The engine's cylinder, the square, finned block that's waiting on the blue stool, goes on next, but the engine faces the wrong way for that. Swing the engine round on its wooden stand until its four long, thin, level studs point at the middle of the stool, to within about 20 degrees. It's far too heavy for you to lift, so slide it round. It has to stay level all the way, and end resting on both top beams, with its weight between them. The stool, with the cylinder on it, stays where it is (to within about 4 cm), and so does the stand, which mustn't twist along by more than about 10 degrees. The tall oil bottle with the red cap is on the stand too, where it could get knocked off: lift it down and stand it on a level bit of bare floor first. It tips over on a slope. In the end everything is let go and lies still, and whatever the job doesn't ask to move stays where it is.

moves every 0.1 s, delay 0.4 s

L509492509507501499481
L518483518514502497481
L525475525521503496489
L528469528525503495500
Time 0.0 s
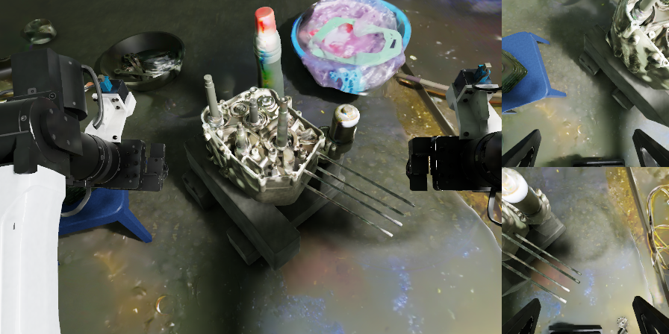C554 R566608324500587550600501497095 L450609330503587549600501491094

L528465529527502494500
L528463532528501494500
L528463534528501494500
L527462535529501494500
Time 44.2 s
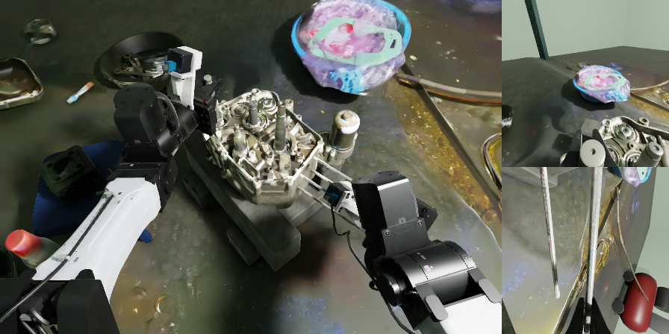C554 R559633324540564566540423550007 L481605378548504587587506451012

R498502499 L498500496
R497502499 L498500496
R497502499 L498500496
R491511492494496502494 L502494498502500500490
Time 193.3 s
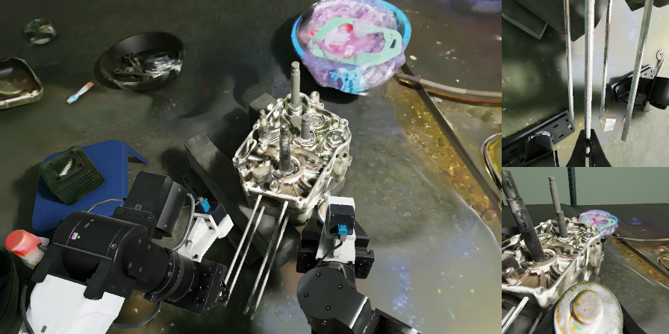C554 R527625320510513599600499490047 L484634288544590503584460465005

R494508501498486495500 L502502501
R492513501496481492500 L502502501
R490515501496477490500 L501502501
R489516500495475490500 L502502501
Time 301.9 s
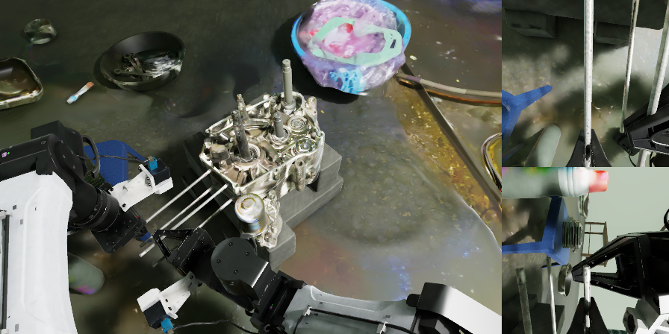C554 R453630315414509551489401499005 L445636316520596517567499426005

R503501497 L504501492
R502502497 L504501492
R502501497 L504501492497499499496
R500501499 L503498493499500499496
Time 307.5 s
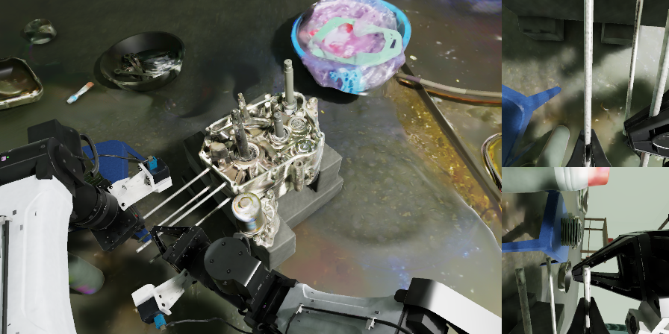C554 R452630317416509554489401500005 L443636318517596523565507424005

R488497508497500503496 L497484502507505506496
R488497508497500503496 L497484502507505506496
R488496508497500503496 L497484502507505506496
R488497508497500503496 L497484502507505506496
R488497508497500503496 L497484502507505506496
R488496508497500503496 L497484502507505506496
R488496508497500503496 L497484502507505506496
R488497508497500503496 L497484502507505505496
R488496508497500503496 L497484502507505506496
R488496508497500503496 L497484502507505506496
R487496509497501503496 L496483503507506506496
R486496510497501503496 L495482504507506506496
R485496511497502503496 L494480505507506506496
R484496512497502503496 L494479506508507506496
R484496513497502503496 L494478506508508506496
R483496514497503504496 L493477507508508506496
R482495515497503504496 L492477509508509506496
R482495516497504504496 L492476509508510506496
R482495516497504504496 L492476510508510506496
R500500500500500500496 L500500500500500500496
R500500500 L500500500
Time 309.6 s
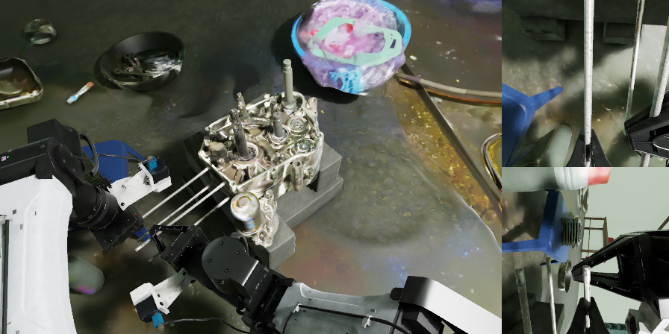C554 R451630317417509555489401500005 L443636319516596523564507424005

R505500495 L504499495
R504501496 L504500495
R504501496 L504500495
R503501497 L503500496
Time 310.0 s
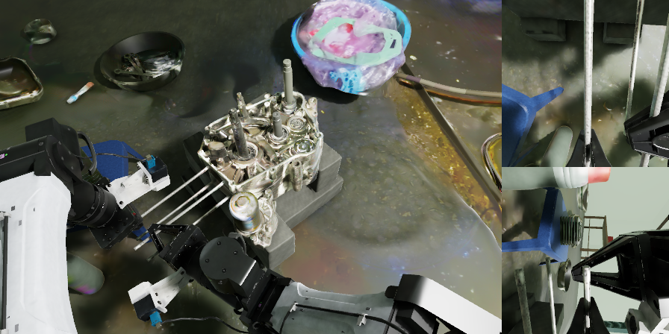C554 R451630318417508555490401499005 L442636319517596523564507423005

R503502496 L503500496
R503502496 L502500496
R496500502498500501496 L499494498502502503496
R489499508497500502496 L497488501505504505496
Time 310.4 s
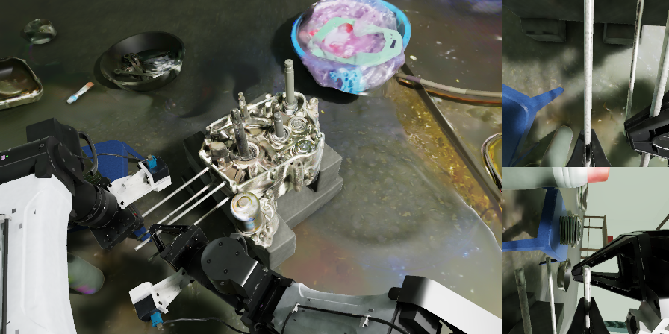C554 R451630318417508556490401499005 L443636319517596523564508423005

R485498511497501503496 L495485504506506506496
R482497515496502503496 L492483506508507508496
R481497516496502503496 L491483508508508508496
R500500500500500500496 L500500500500500500496
R500500500 L500500500500500500496
R503501497 L503500496
R502501497 L502500496
R502502498 L502501497
R502502498 L502501497
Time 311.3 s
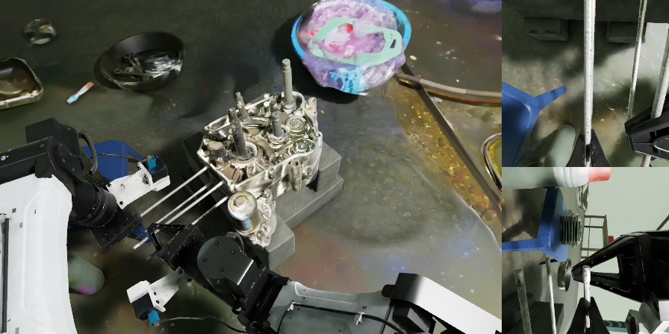C554 R450630318418508556489401499005 L442636320515596524564509423005

R500501498500500500530 L501501497
R499501498500500500530 L501501497
R506500494501500499522 L501501497
R513500490502500498500 L501502497
R523499484503500498500 L501502497
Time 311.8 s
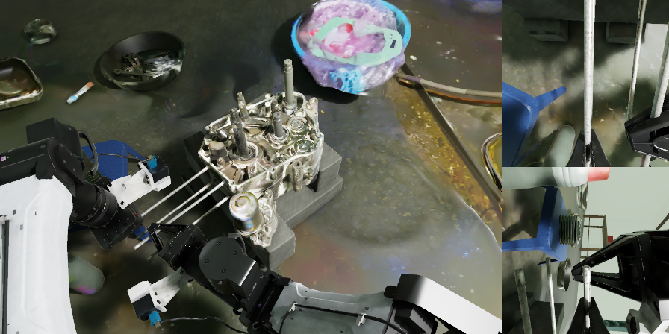C554 R451630318418508556491400500012 L442636319515596525564510423005

R527498480504500498500 L501502497
R532499478504500497500 L501502497
R532501479504500496500 L500502497
R530502481503501495500 L500502497
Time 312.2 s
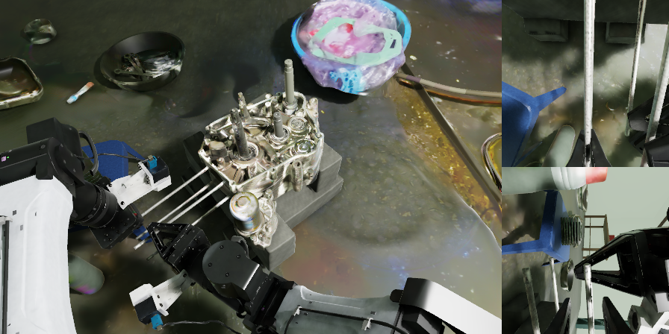C554 R454630316417508556492400503033 L442636319515596525564510423005

R519504488503501495500 L501502497
R515508491503501494500 L501502497
R514511493502501493500 L500502497
R516511492502501493500 L500502497
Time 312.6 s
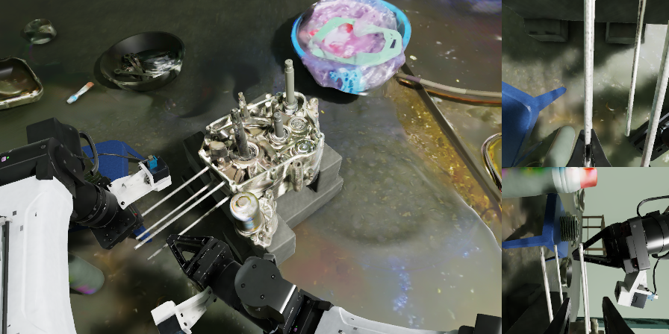C554 R464627309417505555495400502033 L442636319515596525564510423005

R515507493503500495500 L500502497
R512507494503500495500 L501502497
R510510496503500494500 L501502497
R508509496503500494500 L500502497
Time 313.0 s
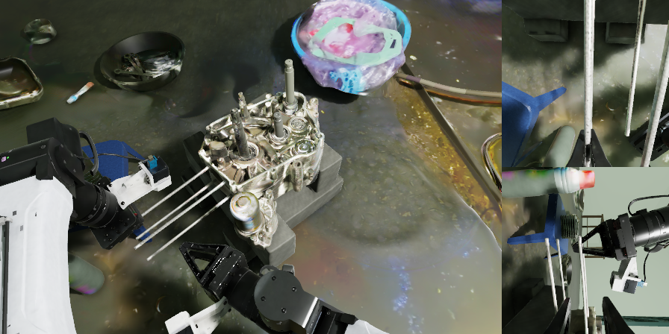C554 R469627306417506556495400502033 L442636319515596525564510423005

R508507496503500494500 L500502497
R508507495503500494500 L500502497
R507507497503500494500 L501502497
R505509499503500494500 L501502497
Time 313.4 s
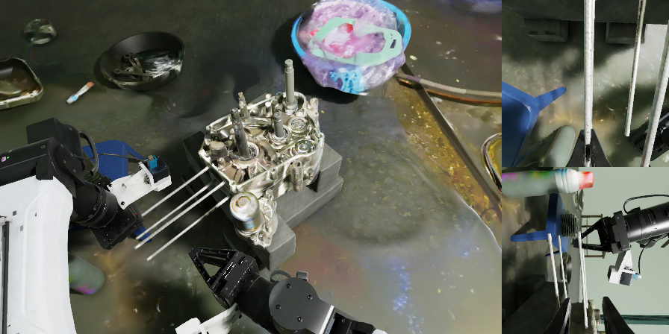C554 R472627304417505556495400502033 L442636319515596525564510423005

R502510500503500494500 L500502497
R501510500503500494500 L500502497
R501508500503500495500 L501502497
R501508500503500495500 L501502497
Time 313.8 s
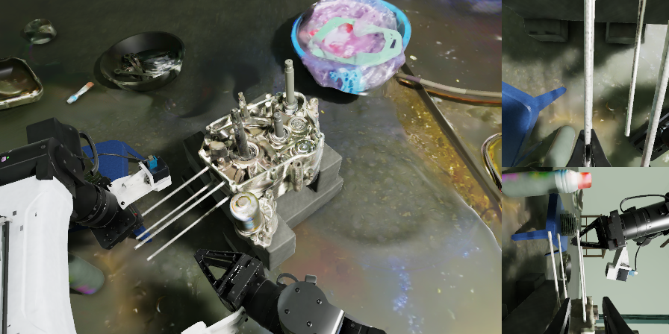C554 R474626303417505556495400502033 L442636319515596525564510423005

R501507500503500495500 L500502497
R500505500503500496500 L500502497
R500502500502500497500 L500502497
L501502497
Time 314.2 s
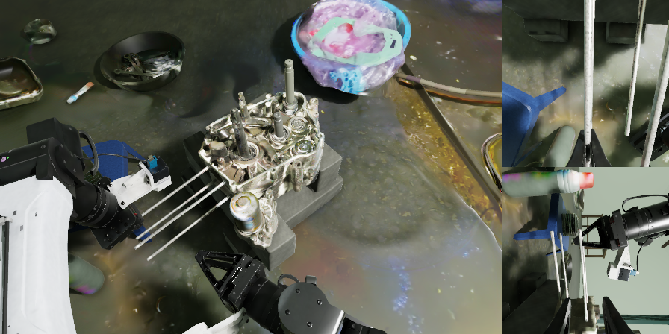C554 R474627303417506556494400502033 L442636319515596525564510423005

L500502497
L500502497
L501502497
L501502497
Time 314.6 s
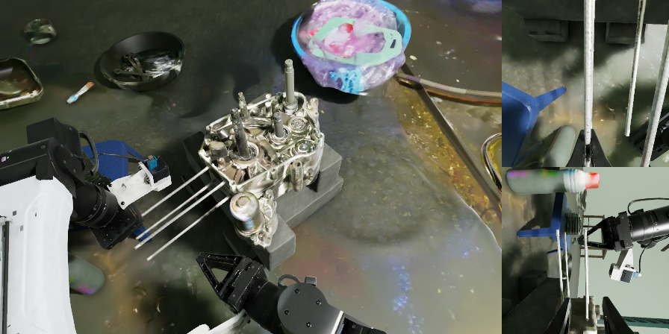C554 R475629303417508556490401499033 L442636319515596525564510423005

L500502497
L500502497
L501502497
L500502497
R505497500494501506539 L500501499500500500530
R511497500488502512539 L500501500500500500530
R516496500483503517521 L498492500500500500522
R519500500480504518500 L493489507
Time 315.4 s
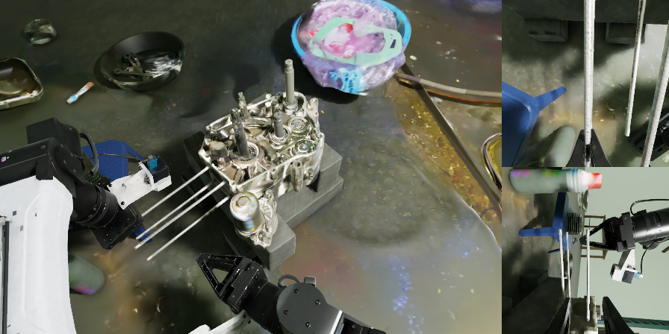C554 R475629303417508556489401499033 L442636319515596525564510423005

R518501500478504519500 L491483504498498500500
R518502500477504519500 L490479503499497502500
R519503501476504519500 L495490502502495508500
R519504502475504518500 L500502500504494513500
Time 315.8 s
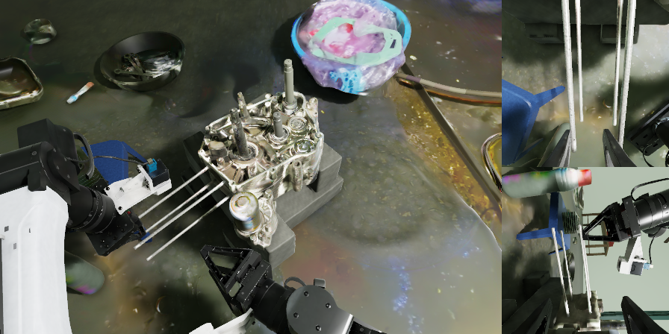C554 R478627302418505557500400508072 L444631315515595527562512422033

R519505503475504518500 L504512496506492518500
R517507503475504518500 L502513500508489520500
R515510505474502517500 L497513507510486522500
R513511508474501517500 L494510515512483523500
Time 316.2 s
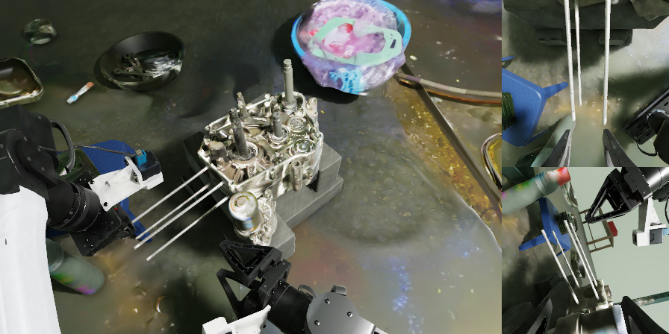C554 R484625302420500559521407529072 L446620310511595530560518422033

R512509509474500518500 L490510523516483521500
R510507506475497519500 L487509529521483519500
R508506505475496519500 L485508534525484516500
R508505504476495519500 L487506537528486515500
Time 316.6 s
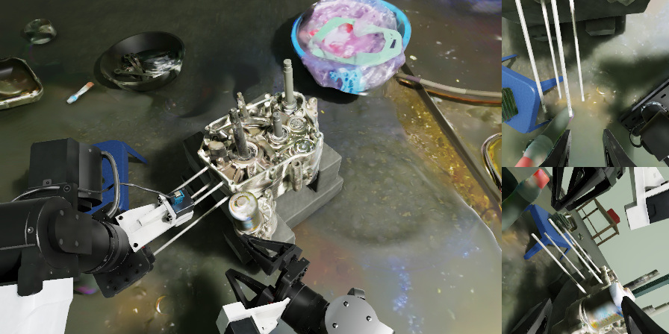C554 R490625304423499564539420546072 L453622299495593535552532421033

R506505503476495519500 L492503539529488514500
R506503503476495520500 L495501538530489513500
R505502504476495520500 L496498537531489512500
R505501506478495519500 L497496535530488510500
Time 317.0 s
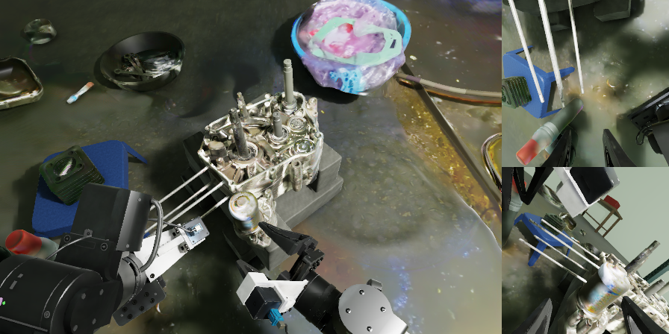C554 R494625308425499566552438559072 L451626296482587546548549427033

R502500504482495515500 L499494533527488507500
R500499504486495512500 L501492530525488505500
R499495503490495511500 L503492528523489503500
R500492505492496511500 L504493525521490503500
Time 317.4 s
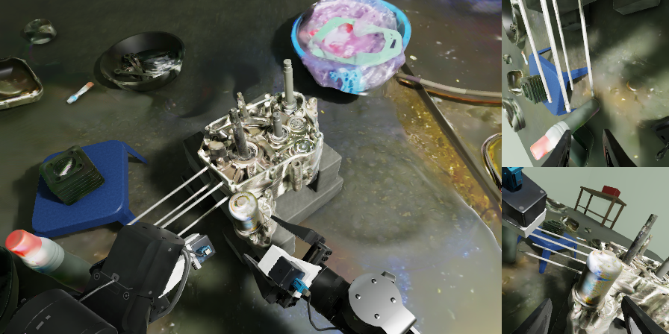C554 R498626311425500566561465571072 L449630299471572563537569438033

R500489506493497511500 L505494524520491502500
R499486506494497511500 L506495523520492502500
R499485504496497509500 L506495521518492501500
R498483502499497507500 L507493521516492499500
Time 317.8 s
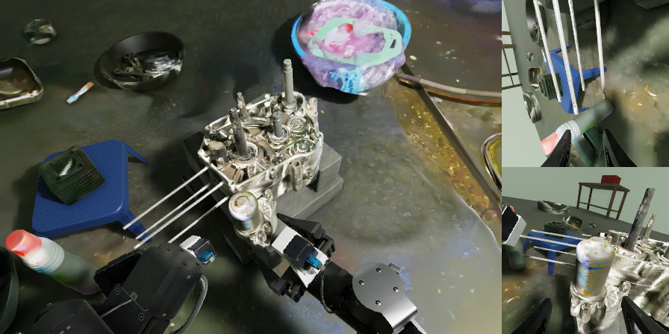C554 R499629313424504564563481575072 L447630301464562570533579447033

R497483500502498505500 L508492520514492498500
R497484499503498504500 L509494519513493498500
R498485500503498504500 L509495519512494498500
R498486500503499503500 L509496519511494498500
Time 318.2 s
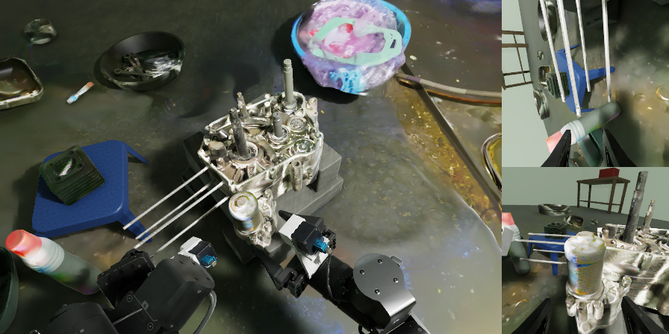C554 R500630315423504564563492577072 L447630301462555574530583453034

R498487500503499503500 L509495517510495498500
R499492500 L510493515510496497500
R500497500 L508492512509498496500
L506493508507499495500
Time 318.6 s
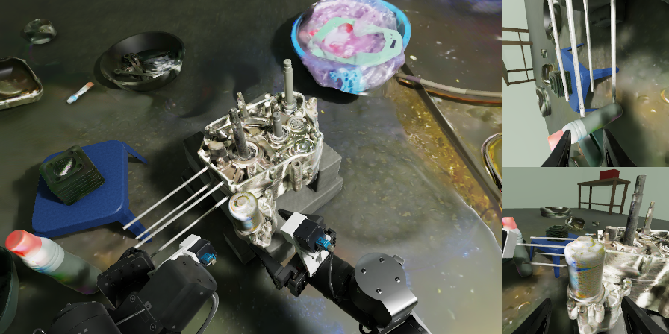C554 R499628315422502563563493578072 L446631302460553575530585456034

L504495506505499496500
L504497503503500497500
L502499501
hold
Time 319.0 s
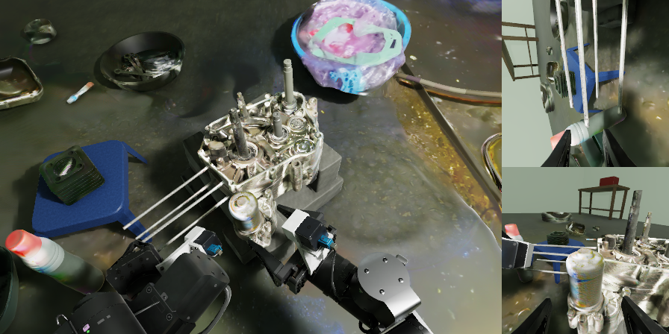C554 R499625315422499563563492578072 L448630305457549576531587462034

hold
hold
hold
hold
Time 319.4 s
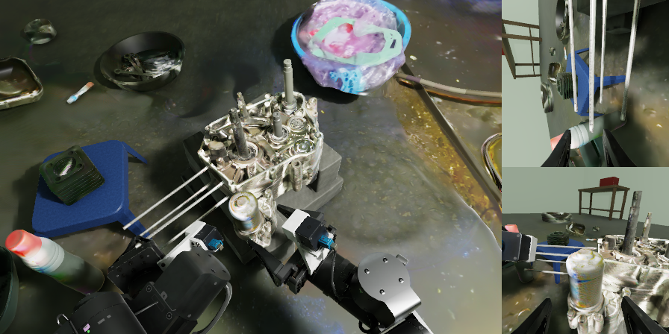C554 R499625315422499563563492578072 L449629307458547578533588466034

hold
R494502506499500499493 L499505503502501502500
R487502511499500499493 L497509507505501505500
R482500516500500499495 L497510510508502507500
R481492517 L497505514511501508500
R484485518505502501500 L498498515512501508500
R487481516507502502500 L499493514512501508500
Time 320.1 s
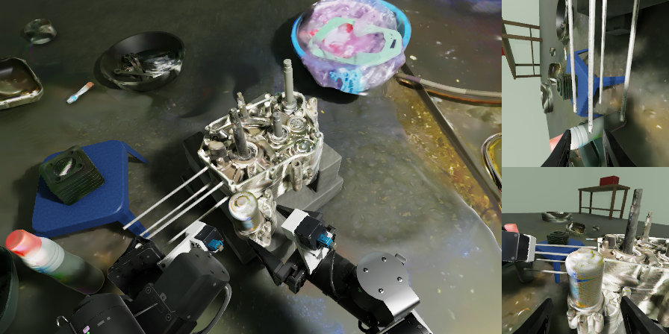C554 R498628316422502562562494578066 L448631307458545579532588466034

R489482514507502502500 L500490512511501507500
R494486509506502502500 L501489509509501505500
R495488508505502501500 L500490507508500504500
R495488507505502501500 L500491505507500504500
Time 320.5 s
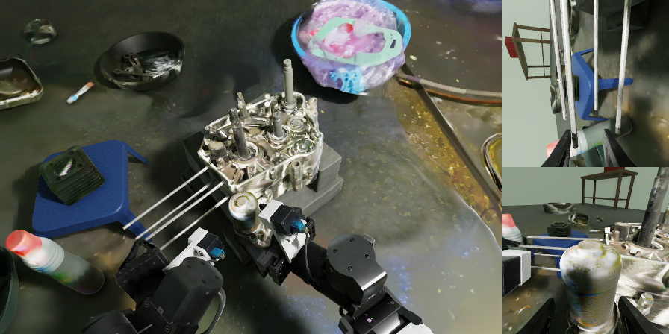C554 R491630321421507561560495580066 L447636310456535582525593473034

R493489508504502501500 L499493504506499504500
R493491508504502500500 L499493504506499504500
R494491509504502500500 L500493504506500504500
R495491508504502500500 L500493503506500503500
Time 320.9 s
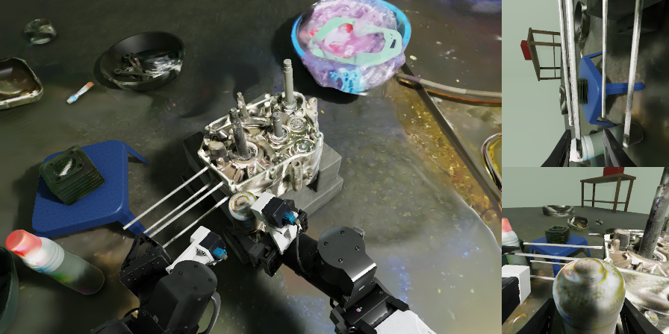C554 R489629323421505561561494579066 L447635312455527585520596480034

R497491506504501501500 L500492503508500504500
R498492503504501501500 L501492503510500506500
R499492502503501500500 L501493502509500505500
R500492502503501500500 L501490502506500503500
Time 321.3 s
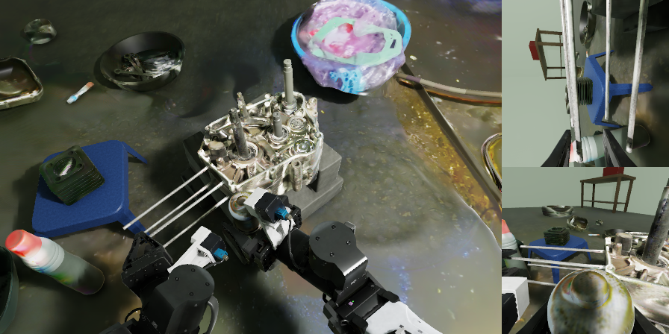C554 R487629325421505561561494579066 L446635312454522586516597484034

R500493502503501500500 L501488502505500501500
R500494502 L501490502503500500500
R500494501 L501493501
R500495501 L501495501
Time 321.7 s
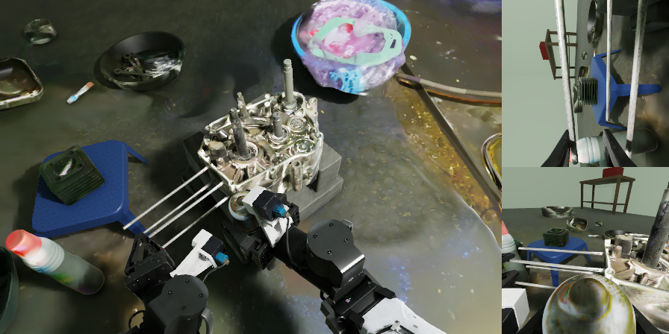C554 R486629325421504561561494579066 L446635313453514587510599490034

R500496500 L501496501
R500498500 L501497501
L501497501
L501498500
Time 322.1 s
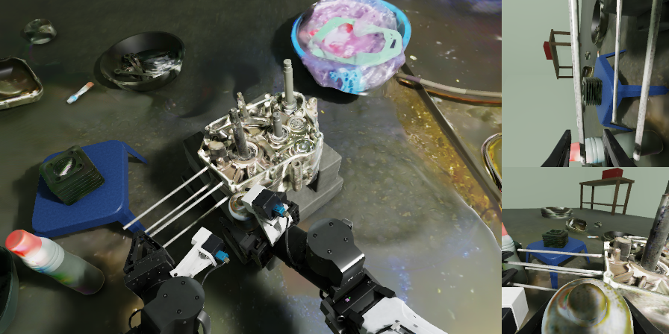C554 R486628326422503562562492578066 L446634313452512587510599492034

hold
hold
R500499500500500500460 L500499500500500500466
R500499500500500500460 L500499500500500500466
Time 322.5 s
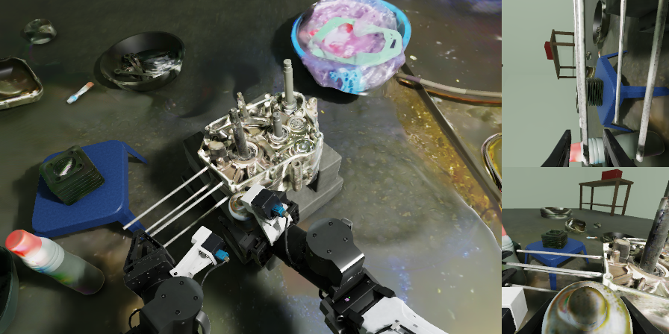C554 R486627326422503562562492578066 L446633313452511587510599493034

R500499500500500500460 L500499500500500500486
R502499501500501501460
R502499501500501501460 L500500500498500503500
R502499501500501501460 L500500500498500503500
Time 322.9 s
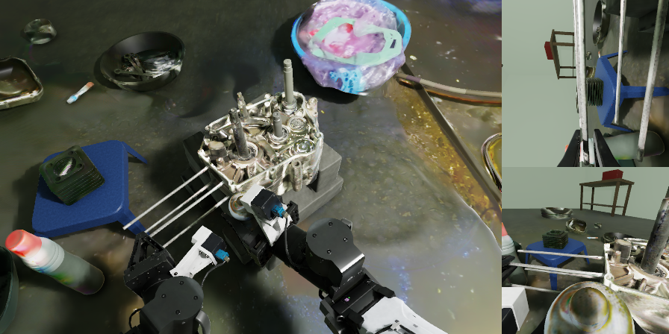C554 R486627325421503562561491579045 L446633313452511587512599494005

R502499501 L500500500498500503496
R502499501 L500500500498500503496
R501499501 L500500500498500503496
L500500500498501503496
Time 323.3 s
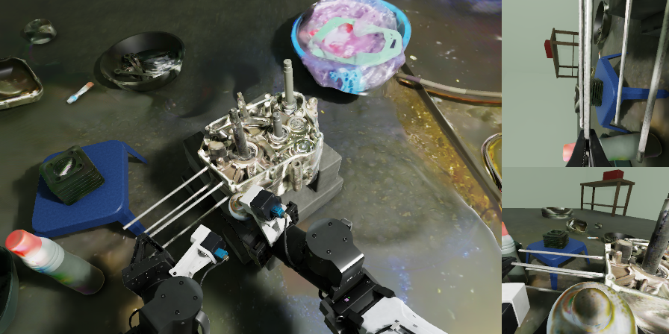C554 R486627325421503562561491579046 L446633313452511587513599495005

L500500500499501503496
L500500500498501503496
R501499501 L500500500499501503496
L500500500499501503496
L500500500499501503496
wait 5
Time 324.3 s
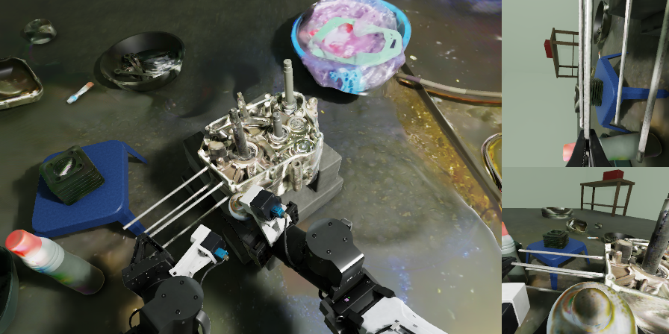C554 R486627325421503562561491579046 L446633313452511587513599494005

hold
hold
hold
R500499502 L500498501500499499495
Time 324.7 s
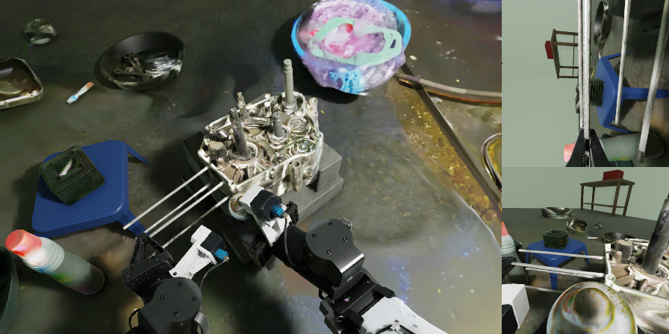C554 R486627325421503562561491579046 L446633313453511587511599494005

R498499503499501500490 L500496501502499498495
R496499504 L499494502503499497495
R495499506 L499492503504499496495
R493499507498502500490 L499490504505499495495
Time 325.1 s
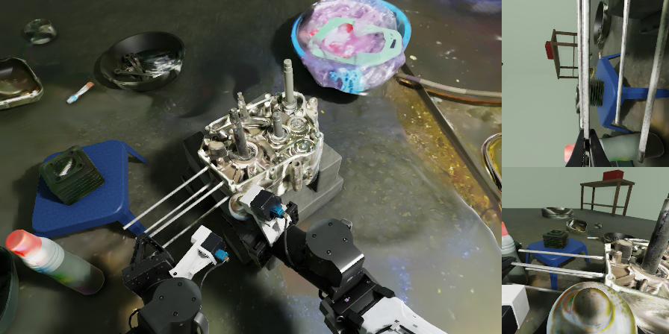C554 R486627325421503562561491579046 L446633313453511587511599494005

R491499508 L499488504507499493495
R491499508 L499488504507499493495
R491499508 L499488504508500493495
R491499508498502499490 L499488505508500493495
R491499508498502499490 L498487505508500493495
R491499508498502499490 L498487506508501493495
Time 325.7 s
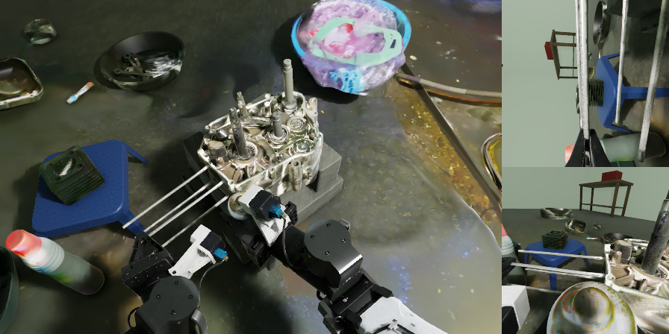C554 R485627326422502563562491578045 L445633314453511587510599493006

R492499508497502499490 L499487506508501493495
R491499508497501499490 L499487506508501493495
R491499508497501499490 L499487506508501493495
R491499508497501499490 L498486506509501494495
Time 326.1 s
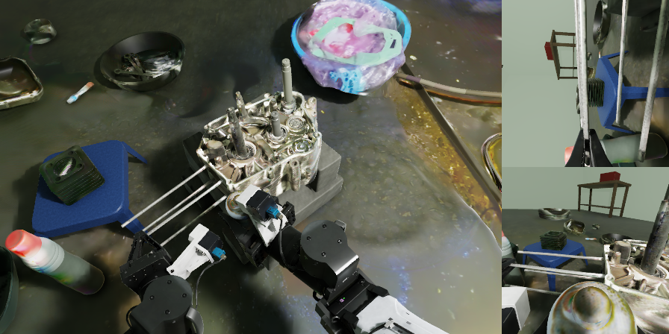C554 R485627326423502564564491577046 L444633315453511588509599492006

R500500500500500500490 L500500500500500500495
hold
hold
hold
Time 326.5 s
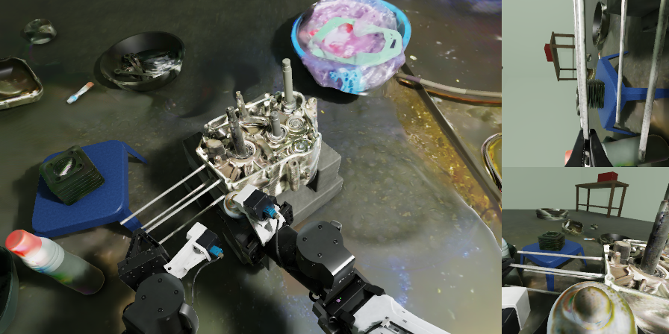C554 R484627327424502565565491576046 L444633315454511588509599492006

hold
hold
R497501501 L498499500501499498495
R496501503499499499490 L498498501502499497495
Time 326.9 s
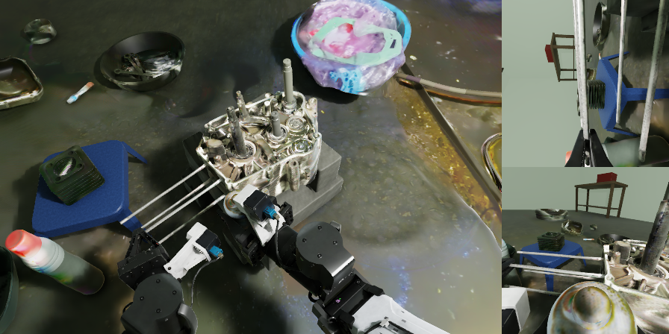C554 R484627327424501565565491575046 L444633316454511588508599492006

R495501504498500499490 L498496502504499496495
R494501506 L499494503505499495495
R493501508497500498490 L499493503506499495495
R492501509497500498490 L498491504507499494495
R491501511496501498490 L498490505509499493495
R490501512496501498490 L498488506510500492495
R491501512496501498490 L499488506510500493495
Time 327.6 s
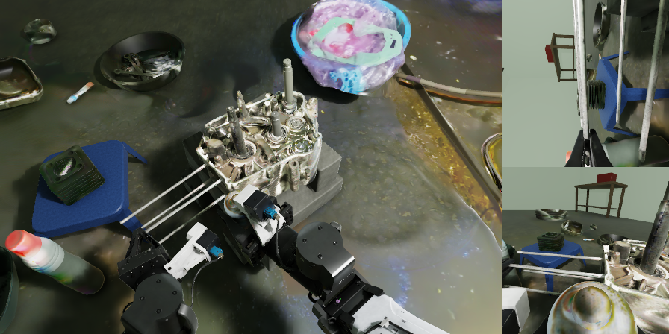C554 R484627327424501566565491575045 L444633316454511588508599492006

R491501512496501498490 L499488506510500493495
R491500511496501498490 L499488506510500493495
R491500511496500498490 L499488506510500493495
R491501512496501498490 L499488506510500493495
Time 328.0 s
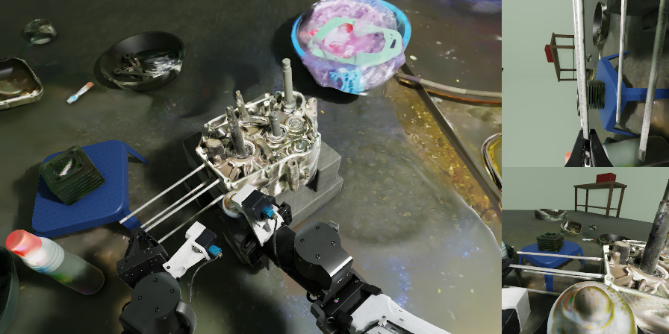C554 R483627327425501566566491575045 L443633316455511588508599492006

R490501511496501498490 L499487506510501493495
R489501511496500498490 L499488506510501493495
R491501512496501498490 L498487506510501493495
R491501512496501498490 L499487506510501494495
